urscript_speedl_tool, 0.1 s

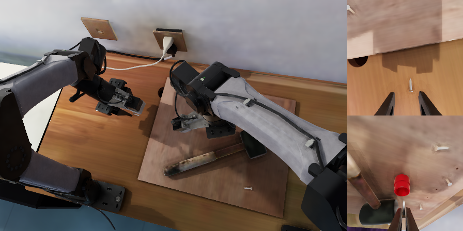R 64 631 189, 22 97 6, -11 -3 99, 7. L -201 670 257, 46 88 -13, -41 8 -91, 35. Camera 709, -10 94 32, 99 11 0

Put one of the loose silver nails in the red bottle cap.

speedl(in_tool([0.000, 0.000, 0.000, 0.00, 0.00, 0.00]), a=5) # right
rq_move(255) # right
speedl(in_tool([0.000, 0.000, 0.000, 0.00, 0.00, 0.00]), a=5) # left
rq_move(161) # left
